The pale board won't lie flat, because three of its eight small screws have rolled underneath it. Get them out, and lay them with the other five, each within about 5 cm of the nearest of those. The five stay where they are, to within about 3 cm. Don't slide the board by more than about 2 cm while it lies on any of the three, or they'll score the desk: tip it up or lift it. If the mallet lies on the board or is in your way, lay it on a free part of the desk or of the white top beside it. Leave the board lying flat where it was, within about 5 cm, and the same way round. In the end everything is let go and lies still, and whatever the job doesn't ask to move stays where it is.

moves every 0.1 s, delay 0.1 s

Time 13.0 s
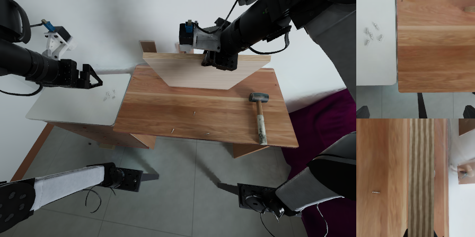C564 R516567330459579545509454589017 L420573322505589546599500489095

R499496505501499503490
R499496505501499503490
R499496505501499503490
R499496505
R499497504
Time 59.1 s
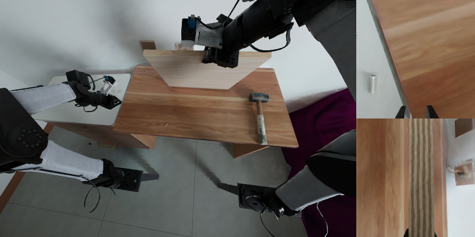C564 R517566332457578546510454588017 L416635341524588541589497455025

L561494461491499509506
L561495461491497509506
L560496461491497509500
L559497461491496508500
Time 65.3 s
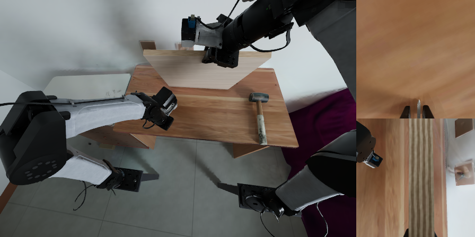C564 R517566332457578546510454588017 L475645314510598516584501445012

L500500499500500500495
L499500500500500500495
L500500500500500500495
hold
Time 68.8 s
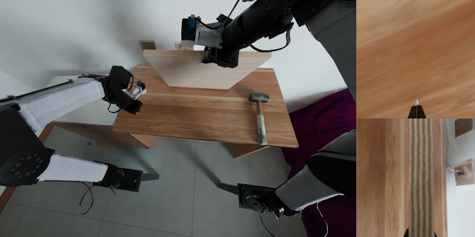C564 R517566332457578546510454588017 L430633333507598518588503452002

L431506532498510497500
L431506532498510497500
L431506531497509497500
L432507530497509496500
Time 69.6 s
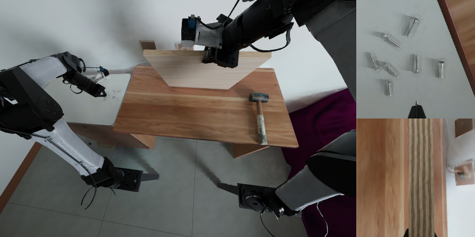C564 R517566332457578546510454588017 L383634355505598520586505449002

L500538497496505494500
L507532496497504494500
L507528497498503494500
L506524498498502494500
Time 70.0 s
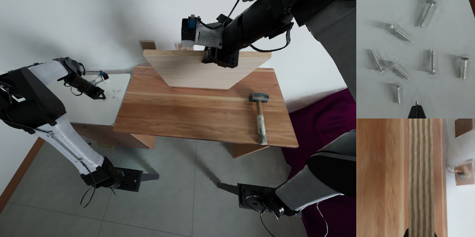C564 R517566332457578546510454588017 L382640355507598517584503446002

L506521496498501494500
L507519495498501495500
L507518494498501495500
L507517494498501495500
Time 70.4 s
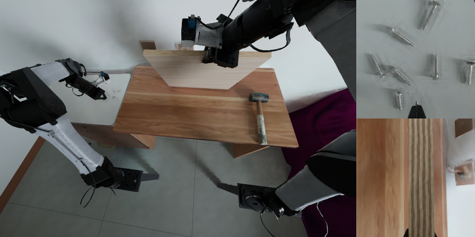C564 R517566332457578546510454588017 L382641355507598518584503446002

L506515495498501495500
L505512496498501495500
L504510498498501496500
L503506498
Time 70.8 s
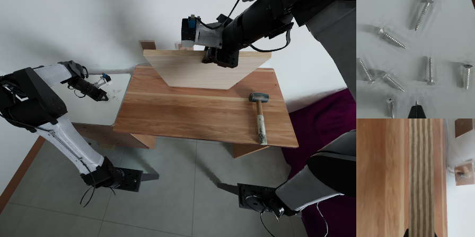C564 R517566332457578546510454588017 L384644355511598516584500445002

L502502499
hold
hold
hold
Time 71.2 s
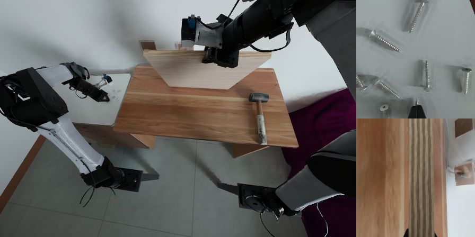C564 R517566332457578546510454588017 L384645355513598516583498445002

hold
hold
hold
hold
L499499501
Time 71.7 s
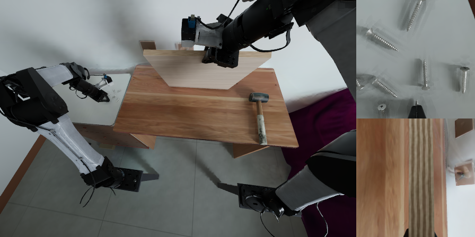C564 R517566332457578546510454588017 L384645354513598515583498445002

L498499501
R500500497502500500490 L499499501501500501512
R499500494504500499490 L499499501501500501512
R498500490506500499490 L499498501501500501508
R498500487507501499490 L498497501
R497501484509501499490 L498483501
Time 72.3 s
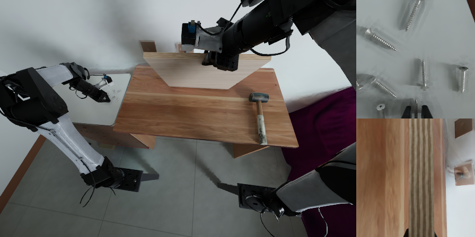C564 R517567330457577548510451587017 L385645354513598515583497445012

R497503481510501499490 L497469501
R496506476512501499490 L488456497501500501514
R496508472513502499490 L478448492501500501514
R495511466514502499490 L469452484500499501523
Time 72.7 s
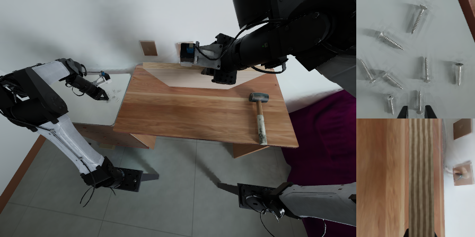C564 R516572323458572555509443582017 L382638355513598516583498444025

R495512463515502499490 L465458478500499500516
R496515458516502499490 L472468478499501500516
R496517455517502499490 L480474481499502499509
R496519451518502499490 L492482488499503499505
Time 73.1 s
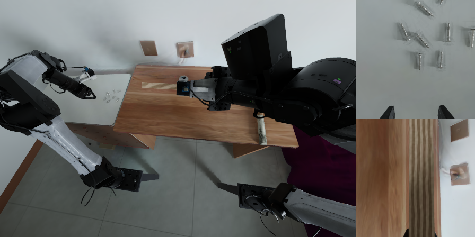C564 R514581310460564566508431572017 L369628350511598517585500447049

R496520449519502500490 L500489493
R497524450520503500490 L505495496
R497525453521503501490 L505496497
R497527457522504502490 L504496499
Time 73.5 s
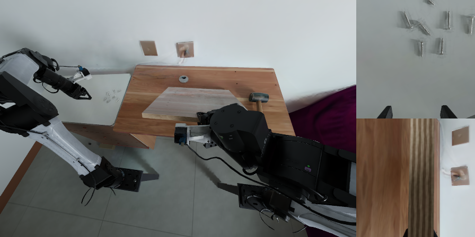C564 R512594292461554575504420560018 L368626348512598516584499446049

R497529459523504502490 L503496499
R496530463522503502490 L503496500
R496529467521503503490 L502496501
R495527475518503503490 L501496501
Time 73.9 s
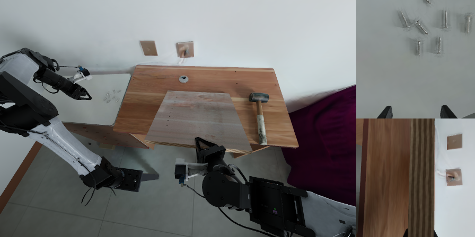C564 R511609278462539584502410543018 L369626348513598515584498445049

R495525479516502503490 L501496502
R495527482512501501504 L501496502
R495532482510500499500 L500497501
R495536484507499498507 L500497501
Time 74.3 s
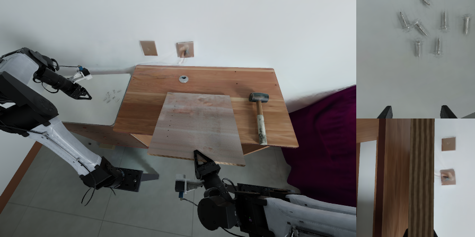C564 R509622272463528589500405530018 L369625348513598515584498445049

R497540486506498496500 L500498500
R499539490504497495509 L500498500
R500537492504498494500
R502533495503498492508
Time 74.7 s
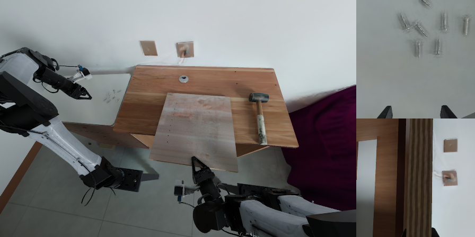C564 R508634268463524590500403526022 L369625348513598515584498445049

R503530497504498490500
R505520498503498490500
R505512499503499490500
R506507500503499490500
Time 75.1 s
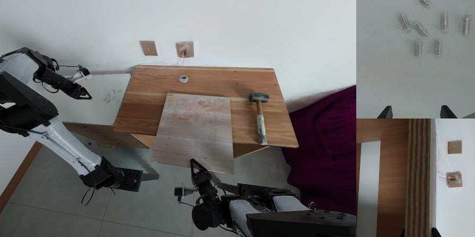C564 R507640267462523589500403525023 L369625348513598515584498445049

R507507500503499489500
R507508500503499489500
R507508500503499489500
R507507500503499489500
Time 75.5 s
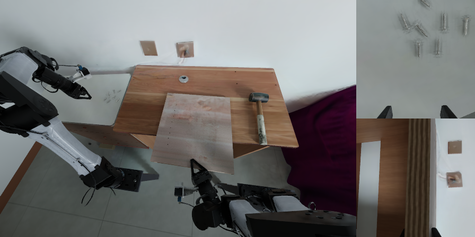C564 R507640267462523589500403525023 L369625348512598516584498445049

R506506500503499490500
R506506500503499491500
R505506500502499493500
R505505500501500495500
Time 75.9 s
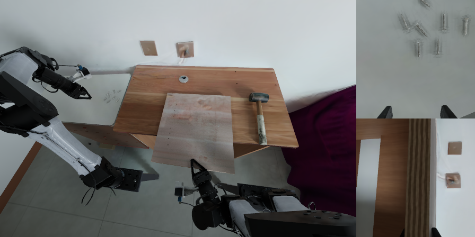C564 R508641267463523590494403523024 L369625348512598516584498445049

R504503500500500497500
R503503500
R503502501
R503501501
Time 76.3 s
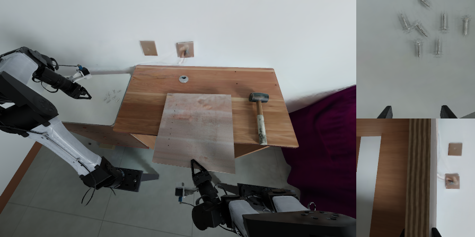C564 R508641267463524590492403522024 L369625348512598516584498445049

R502501501
hold
R500504500500500500514
R501507500
R498504501501501503500
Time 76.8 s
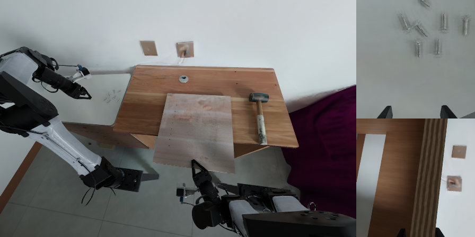C564 R511646267463529588478405522037 L369625348512598516584498445049

R493496503501504511495
R493497502500504512511
R493498501499503513512
R492497502499503513524
